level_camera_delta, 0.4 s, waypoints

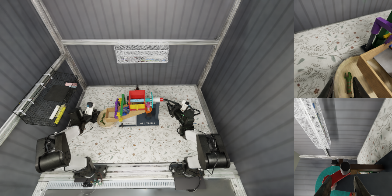R 149 683 504, -51 -2 86, -1 100 2, 36. L -388 782 498, 31 46 83, 92 5 -38, 29. Camera 894, -1 78 63, 100 1 0

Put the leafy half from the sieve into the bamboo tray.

R525505454497497499501 L519495431487503500501
